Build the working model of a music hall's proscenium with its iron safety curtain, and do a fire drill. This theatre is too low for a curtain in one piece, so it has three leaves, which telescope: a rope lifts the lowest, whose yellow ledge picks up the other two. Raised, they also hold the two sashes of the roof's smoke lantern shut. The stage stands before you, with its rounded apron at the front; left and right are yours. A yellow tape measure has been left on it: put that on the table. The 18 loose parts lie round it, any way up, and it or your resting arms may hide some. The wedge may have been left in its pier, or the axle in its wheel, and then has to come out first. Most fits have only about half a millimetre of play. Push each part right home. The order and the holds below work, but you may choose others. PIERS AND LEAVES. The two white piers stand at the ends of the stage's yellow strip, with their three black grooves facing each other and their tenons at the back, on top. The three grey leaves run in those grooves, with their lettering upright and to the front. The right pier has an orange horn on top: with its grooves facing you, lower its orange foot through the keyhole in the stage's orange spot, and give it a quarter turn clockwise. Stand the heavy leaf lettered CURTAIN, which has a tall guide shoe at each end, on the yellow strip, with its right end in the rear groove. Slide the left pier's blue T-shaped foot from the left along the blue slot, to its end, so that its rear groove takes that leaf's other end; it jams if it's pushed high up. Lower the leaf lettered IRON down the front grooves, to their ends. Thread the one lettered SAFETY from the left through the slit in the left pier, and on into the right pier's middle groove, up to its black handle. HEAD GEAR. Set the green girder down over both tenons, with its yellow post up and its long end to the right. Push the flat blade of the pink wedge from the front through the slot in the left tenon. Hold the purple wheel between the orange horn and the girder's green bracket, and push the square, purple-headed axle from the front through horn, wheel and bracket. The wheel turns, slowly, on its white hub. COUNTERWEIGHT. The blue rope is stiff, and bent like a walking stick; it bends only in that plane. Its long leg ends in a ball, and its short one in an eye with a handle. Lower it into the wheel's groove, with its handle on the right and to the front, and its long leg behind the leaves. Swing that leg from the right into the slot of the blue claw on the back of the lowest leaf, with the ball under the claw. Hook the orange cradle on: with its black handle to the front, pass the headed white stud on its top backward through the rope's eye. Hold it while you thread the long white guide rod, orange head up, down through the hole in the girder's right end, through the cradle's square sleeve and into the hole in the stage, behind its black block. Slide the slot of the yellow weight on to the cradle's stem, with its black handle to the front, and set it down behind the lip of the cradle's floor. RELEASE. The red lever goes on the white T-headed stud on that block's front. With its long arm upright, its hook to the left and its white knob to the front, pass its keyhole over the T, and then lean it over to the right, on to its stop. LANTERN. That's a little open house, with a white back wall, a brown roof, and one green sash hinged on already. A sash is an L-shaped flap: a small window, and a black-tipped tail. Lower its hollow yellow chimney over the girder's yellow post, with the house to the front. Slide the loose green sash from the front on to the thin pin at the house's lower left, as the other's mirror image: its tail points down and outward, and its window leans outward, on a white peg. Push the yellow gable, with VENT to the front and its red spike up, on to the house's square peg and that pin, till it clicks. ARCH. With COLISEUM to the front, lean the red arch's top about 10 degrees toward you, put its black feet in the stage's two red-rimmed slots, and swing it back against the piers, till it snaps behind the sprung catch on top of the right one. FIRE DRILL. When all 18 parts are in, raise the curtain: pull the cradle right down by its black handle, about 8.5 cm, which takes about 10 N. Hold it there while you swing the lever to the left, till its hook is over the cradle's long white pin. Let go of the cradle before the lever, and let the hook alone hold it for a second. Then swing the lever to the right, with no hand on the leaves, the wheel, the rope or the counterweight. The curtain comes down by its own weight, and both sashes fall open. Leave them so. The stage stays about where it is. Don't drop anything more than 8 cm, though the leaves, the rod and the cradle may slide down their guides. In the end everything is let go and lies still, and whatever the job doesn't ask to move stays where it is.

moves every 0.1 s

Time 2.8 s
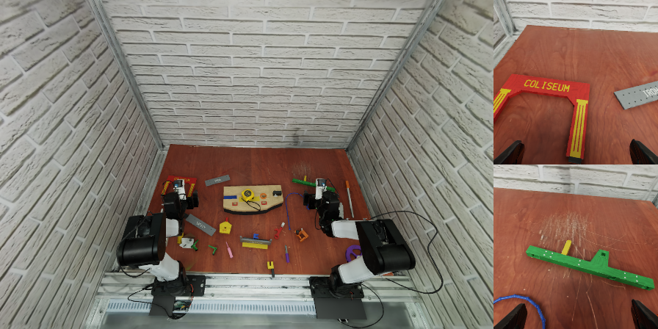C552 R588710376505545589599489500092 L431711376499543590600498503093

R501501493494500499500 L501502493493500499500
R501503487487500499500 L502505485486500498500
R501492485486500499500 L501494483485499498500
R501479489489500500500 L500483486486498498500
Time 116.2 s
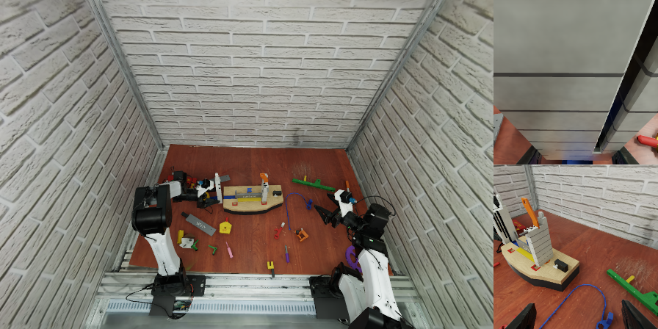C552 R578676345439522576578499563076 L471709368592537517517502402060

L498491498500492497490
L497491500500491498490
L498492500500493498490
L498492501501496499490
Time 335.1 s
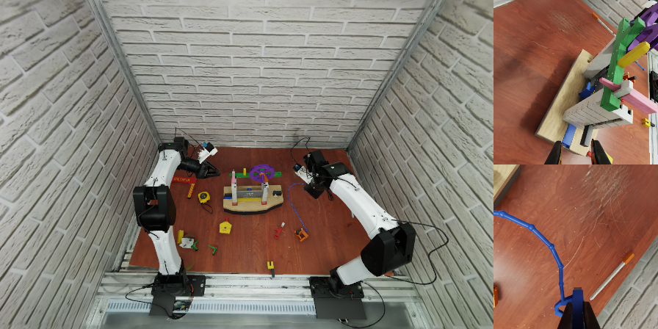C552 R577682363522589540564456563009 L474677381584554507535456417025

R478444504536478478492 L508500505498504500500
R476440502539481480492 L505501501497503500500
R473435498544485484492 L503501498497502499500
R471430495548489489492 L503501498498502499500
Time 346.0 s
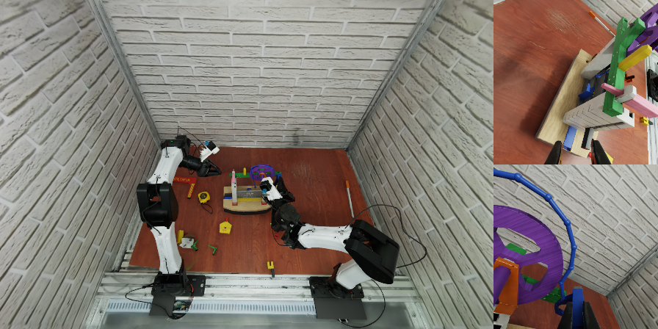C552 R537665365510494599578439488009 L474677382584554504533455417025

R500523500498502498492
R501521499498502498492
R503518498498502498492
R504516498498502498492
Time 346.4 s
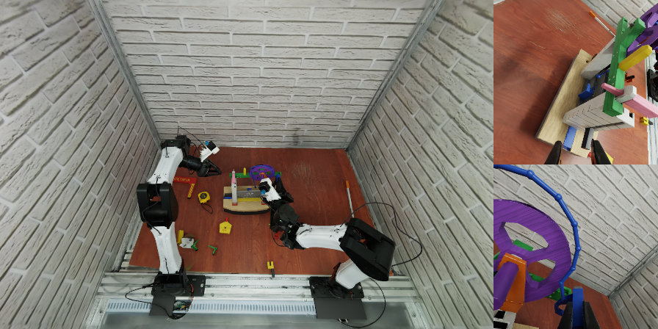C552 R536667365510494599578439489009 L474677382584554504533455417025

R504515498498503498492
R503515498498503498492
R503515498498502498492
R504513499498503497492
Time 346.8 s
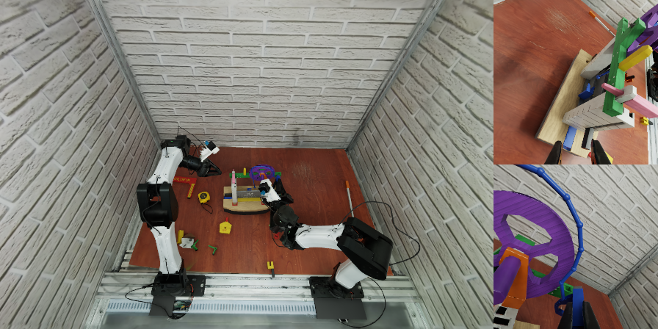C552 R536669365511494599577438488009 L474677382584554504533455417025

R503508499498502498492
R501503500
R501502500
hold
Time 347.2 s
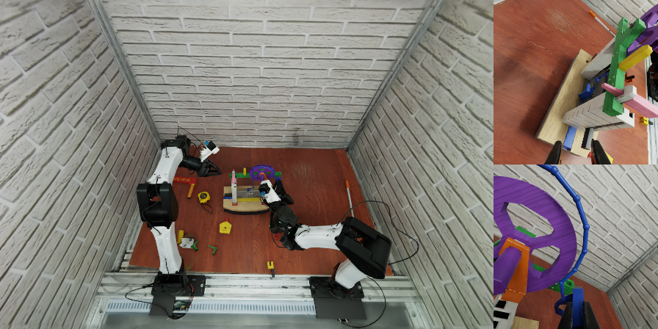C552 R537671365512495599577437488009 L474677382584554504533455417025

hold
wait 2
R502496500
R504491501
R505485500
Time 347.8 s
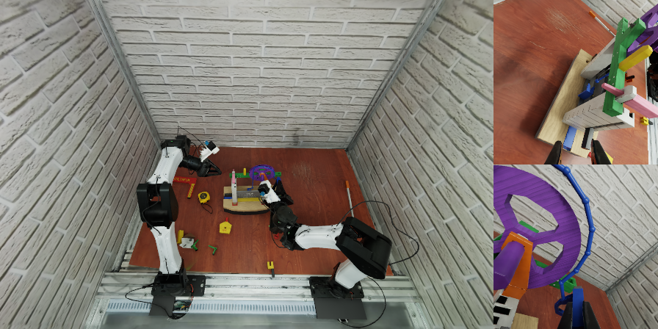C552 R537671365512497599575435489009 L474677382584554504533455417025

R505478499
R505475500502499503492
R504474500502499503492
R502473501502499503492
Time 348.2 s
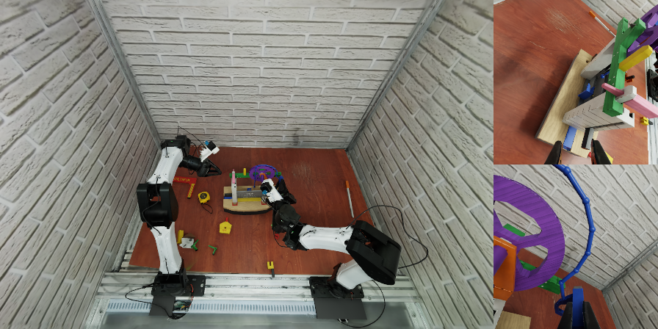C552 R539668364513497599574434489009 L474677382584554504533455417025

R501471501502499503492
R500473500503498504492
R500478498502498503492
R499482497502498503492
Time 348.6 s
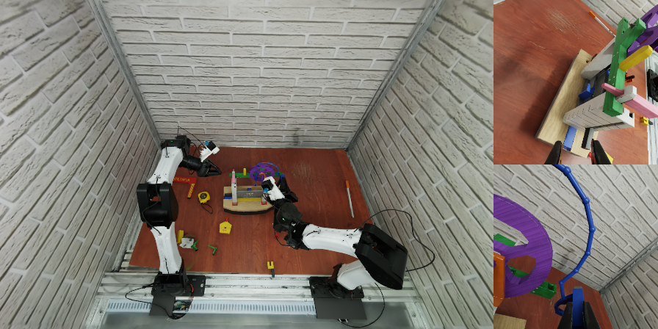C552 R540664364513497599574434488009 L474677382584554504533455417025

R499483496502498503492
R498484497503498504492
R498484499503498504492
R497485499503498504492
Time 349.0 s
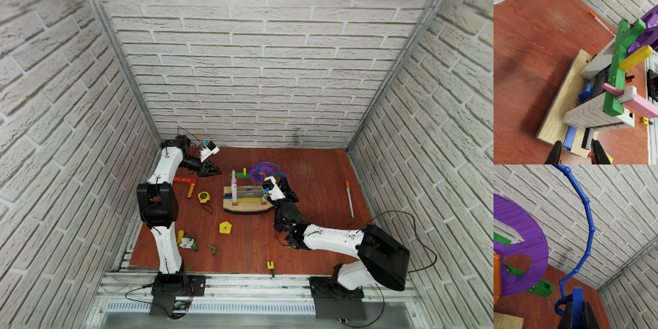C552 R541664363514498599574434488009 L474677382584554504533455417025

R497485499503497504492
R497485499503497504492
R497486499503498504492
R496489500502498503492
R496494500
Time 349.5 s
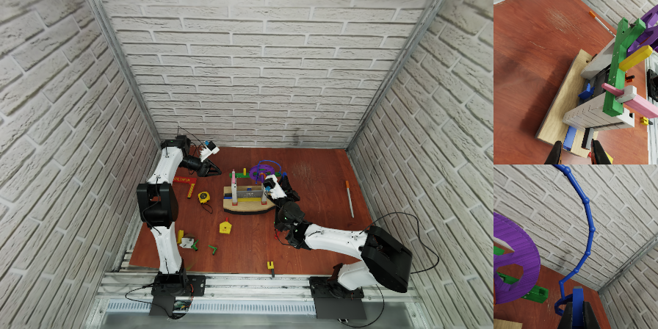C552 R541660363514496599576436487009 L474677382584554504533455417025

R497498500
R498500500
hold
hold
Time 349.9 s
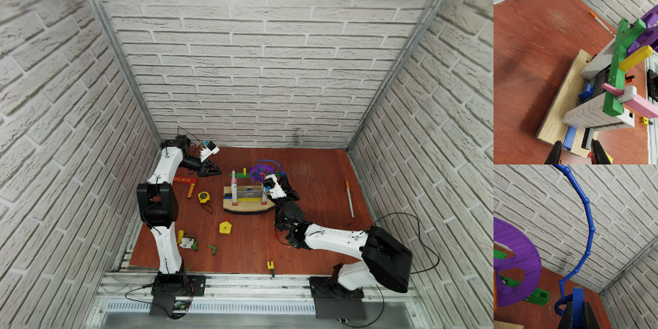C552 R540660363513496599576437487009 L474677382584554504533455417025

hold
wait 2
R504499499
R508498499
R511499498
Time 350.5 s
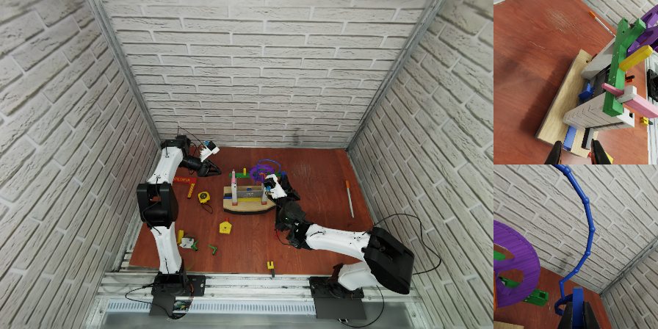C552 R541658363512495599577438488009 L474677382584554504533455417025

R514502499
R515507500499500498492
R516511501499500497492
R516510502499501497492
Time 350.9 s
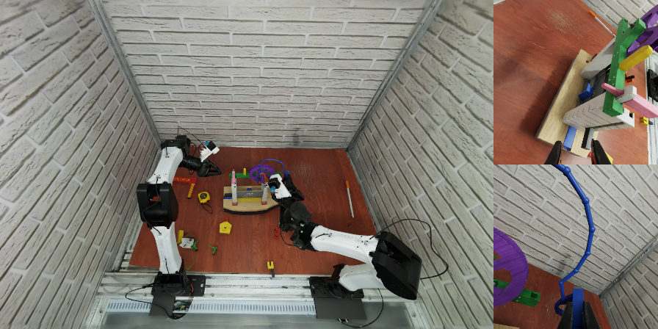C552 R543657362511494599578439488009 L474677382584554504533455417025

R516509501
R516507501
R517508501
R513509501498501498492
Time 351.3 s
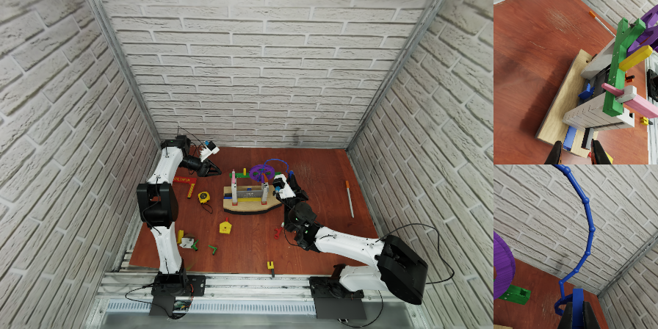C552 R547657362511493599578439487009 L474677382584554504533455417025

R512510501498501497492
R511510501498501497492
R512511501498501497492
R513510501498501497492
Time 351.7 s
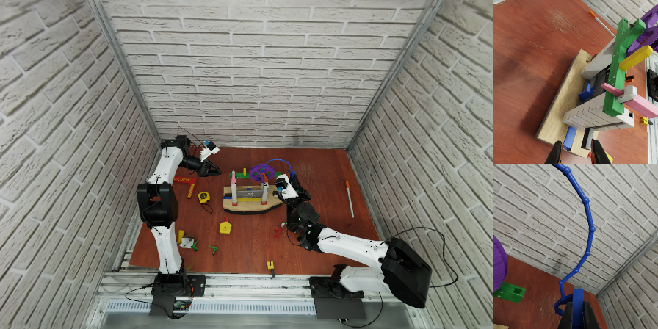C552 R549657362511493599578439487009 L474677382584554504533455417025

R514510501498501498492
R513510502498501498492
R510510502498501498492
R506511501498501497492
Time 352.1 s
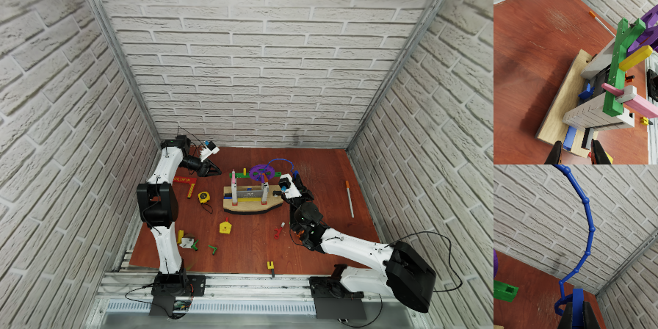C552 R552656362511493599578439487009 L474677382584554504533455417025

R505512501498501497492
R505511501498501497492
R505510501498501497492
R505508501
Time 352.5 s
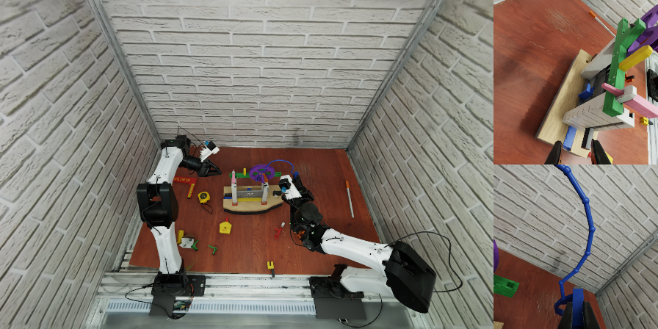C552 R552658362511494599577438488009 L474677382584554504533455417025

R503505501
R502503500
hold
hold
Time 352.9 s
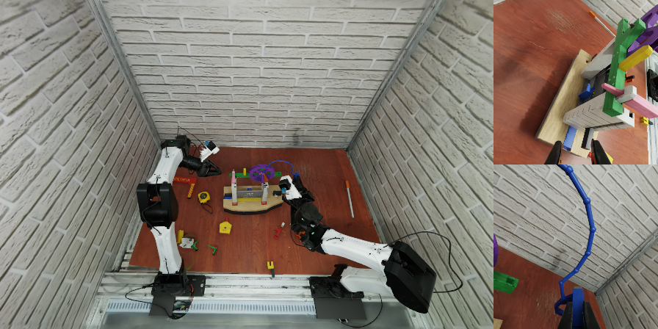C552 R553659362511495599577437488009 L474677382584554504533455417025

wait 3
R492496499500502494492
R484492497500502487492
R476488496501503482492
R471482496501503480492
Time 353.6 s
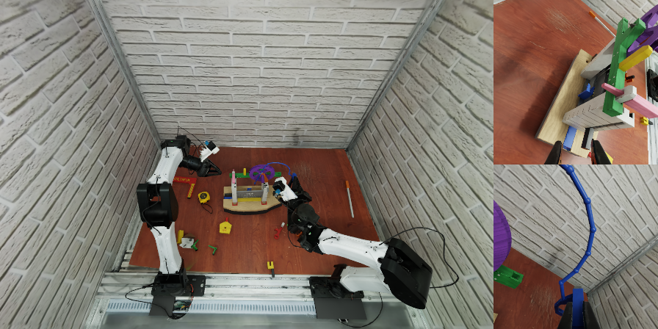C552 R549659361511495599567426489009 L474677382584554504533455417025

R471479497502503480492
R472479496503504480492
R472484497503504479492
R471489498502504478492
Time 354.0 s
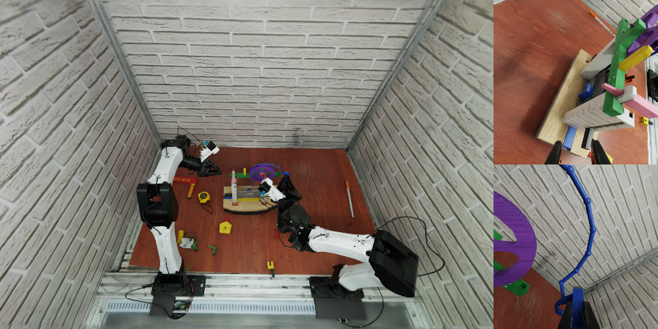C552 R541656360511492599551415487009 L474677382584554504533455417025

R473490499502503480492
R476489499502503483492
R481489499502502487492
R487494501502502491492
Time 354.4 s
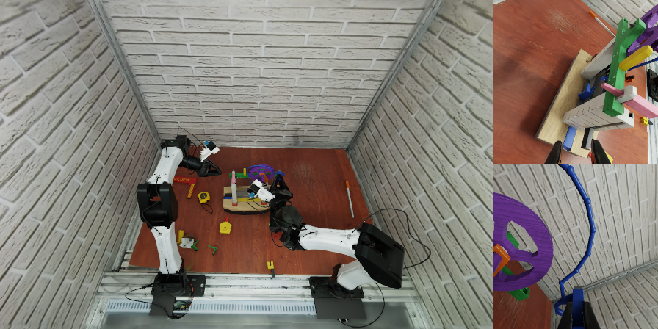C552 R535655361512489599531406486009 L474677382584554504533455417025

R492499502501502495492
R495502504501501497492
R495501503
R496502503501500499492
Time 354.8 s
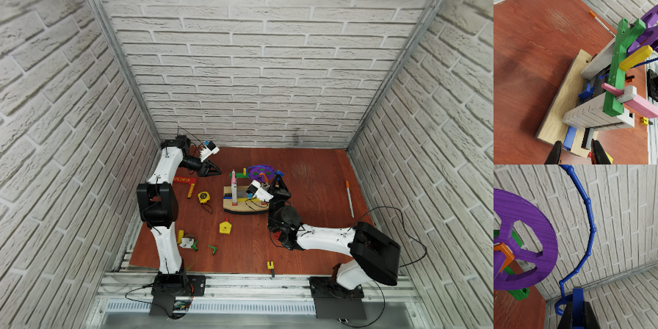C552 R534656361512489599526404486009 L474677382584554504533455417025

R494504504
R494507505500500498492
R495507504
R495504503
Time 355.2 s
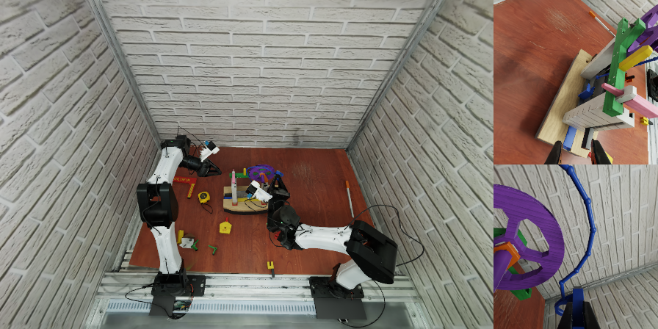C552 R534657362513489599524404486009 L474677382584554504533455417025

R495501502
R495501502
R495502502
R495502502
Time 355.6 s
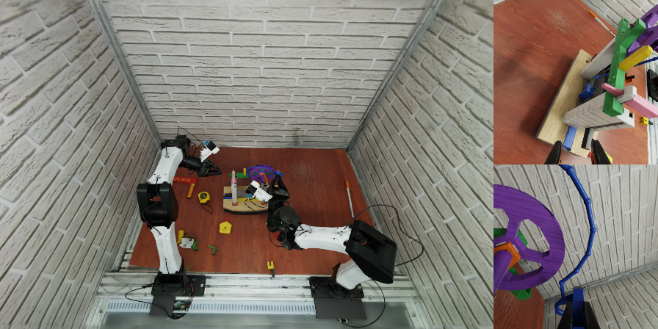C552 R534657362513489599524404486009 L474677382584554504533455417025

R496501502
R497499501
R498497501
R498497500
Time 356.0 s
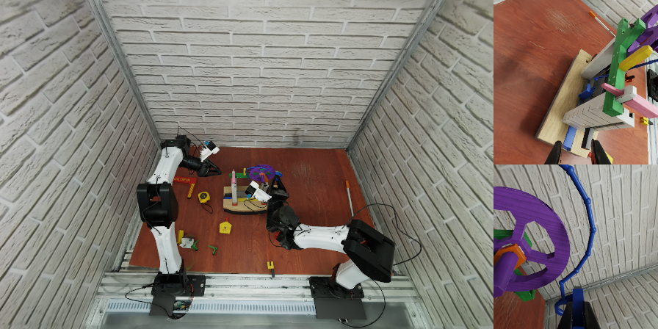C552 R533658362512489599524404486009 L474677382584554504533455417025

R498497500
R499498500
hold
hold
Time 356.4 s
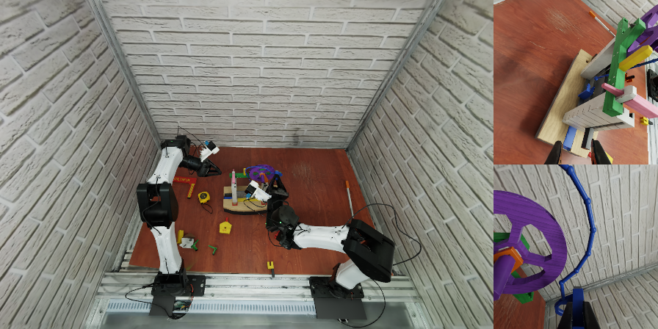C552 R533657362512488599524404486009 L474677382584554504533455417025

hold
R501504501499500499492
R501508502498500499492
R501513502
R502517502497500500492
R502516502
R503516501
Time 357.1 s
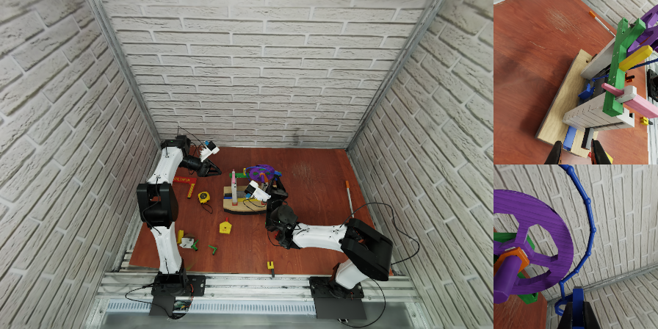C552 R532659363512489599525404486009 L474677382584554504533455417025

R503517501498500500492
R503520500
R504519500498500501492
R505517500
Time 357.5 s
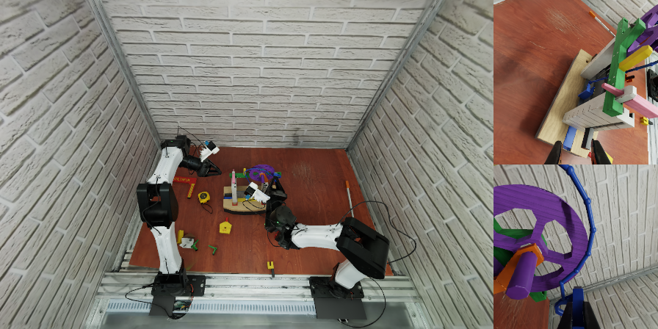C552 R532663364512490599525404488009 L474677382584554504533455417025

R505516500
R505513500
R504511499
R504508499
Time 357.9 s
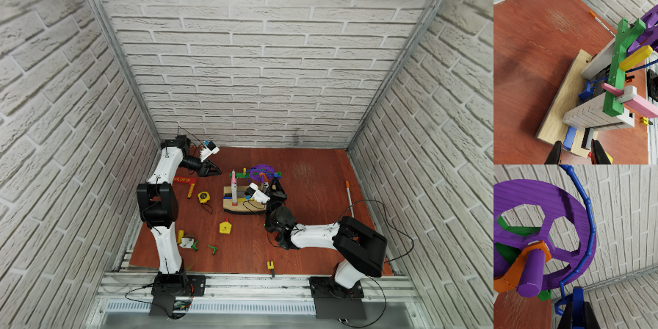C552 R532665364512491599525404488009 L474677382584554504533455417025

R504507498
R504508499
R504508499
R503507499
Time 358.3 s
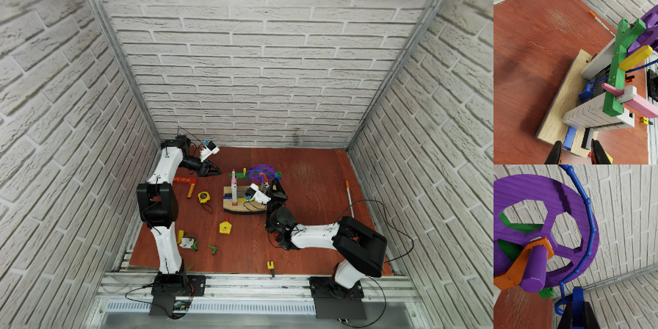C552 R533666364512491599526404488009 L474677382584554504533455417025

R502504499
R501502500
hold
hold
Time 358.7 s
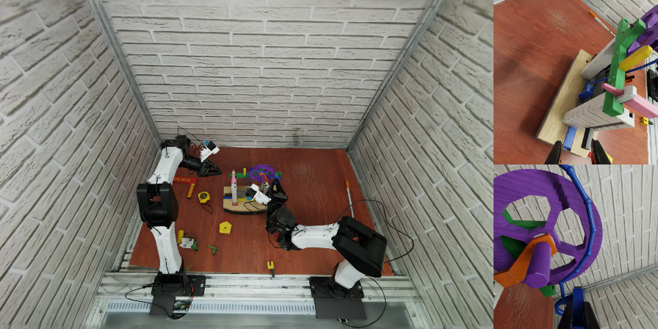C552 R533666364512491599526404488009 L474677382584554504533455417025

hold
R501502500499500503492
R503504501499500505492
R503506501499500506492
R504507501499500506492
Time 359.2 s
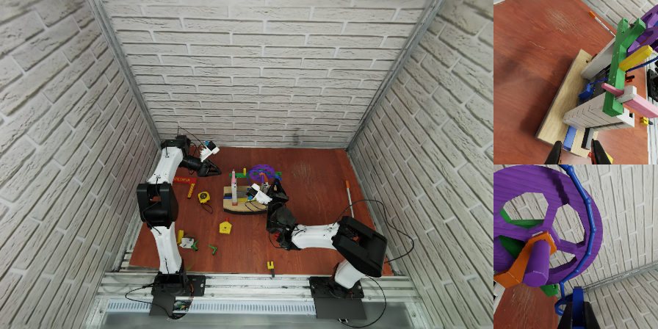C552 R534667364513492599531406488009 L474677382584554504533455417025

R502505501499500504492
R501503500
R500502500
R500502500
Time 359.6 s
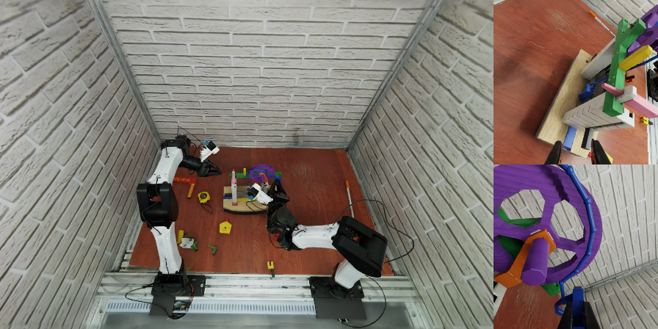C552 R535668364513492599535407488009 L474677382584554504533455417025

R500502500
R500502500
hold
hold
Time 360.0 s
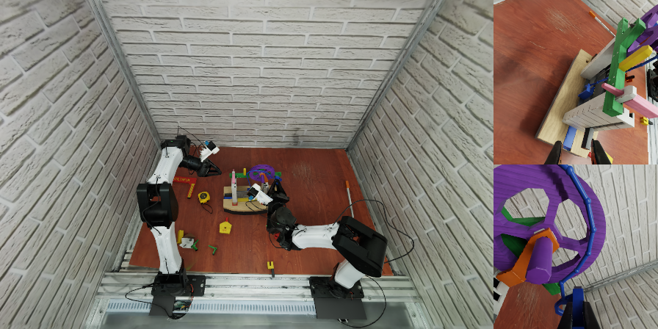C552 R535668364513493599534407489009 L474677382584554504533455417025

hold
hold
hold
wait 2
R500499501500500502492
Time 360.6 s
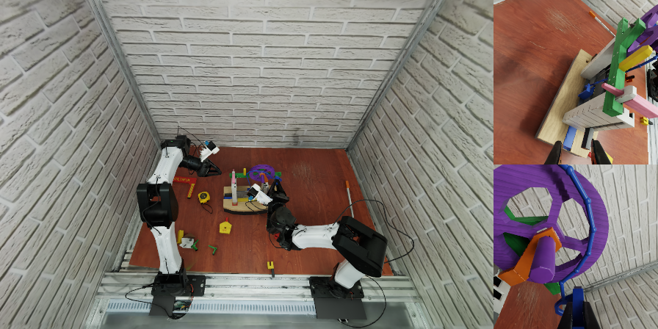C552 R534669364513493599533406489009 L474677382584554504533455417025

R499500501
R498500500500499503492
R497500499500499504492
R496500498500499504492
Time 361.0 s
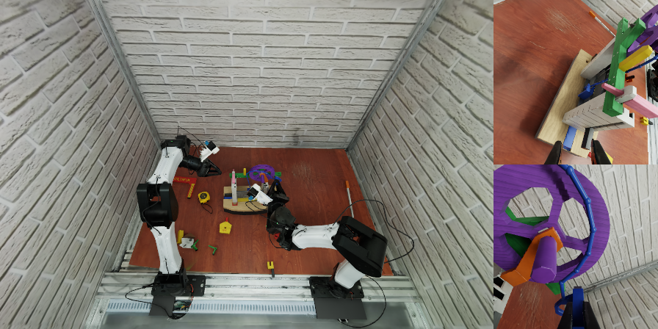C552 R534669364513494599535407490009 L474677382584554504533455417025

R496501497500499504492
R498501500500500504492
R498502502500500504492
R498502502500500504492
